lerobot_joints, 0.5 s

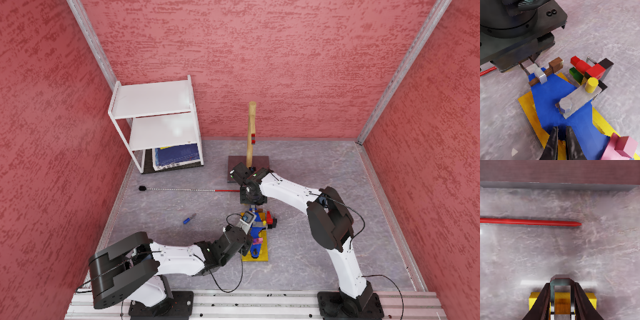R joints 45 126 101 -52 12 41, 363 3 55, 30 -1 -95, 3 -100 2, 24. L joints -61 83 24 23 -21 -13, 227 24 78, 69 -49 -54, -58 -81 -1, 8. Camera -116 57 901, 63 0 -77, 1 -100 1
{"right_j1.pos": 44.8, "right_j2.pos": 126.3, "right_j3.pos": 101.0, "right_j4.pos": -52.1, "right_j5.pos": 12.1, "right_j6.pos": 41.2, "right_grip.pos": 27, "left_j1.pos": -61.0, "left_j2.pos": 82.6, "left_j3.pos": 24.4, "left_j4.pos": 23.2, "left_j5.pos": -21.2, "left_j6.pos": -13.4, "left_grip.pos": 9}

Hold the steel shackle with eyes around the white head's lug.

{"right_j1.pos": 45.5, "right_j2.pos": 123.5, "right_j3.pos": 98.0, "right_j4.pos": -50.8, "right_j5.pos": 13.2, "right_j6.pos": 42.7, "right_grip.pos": 15, "left_j1.pos": -61.1, "left_j2.pos": 83.5, "left_j3.pos": 24.3, "left_j4.pos": 23.3, "left_j5.pos": -21.4, "left_j6.pos": -13.3, "left_grip.pos": 9}
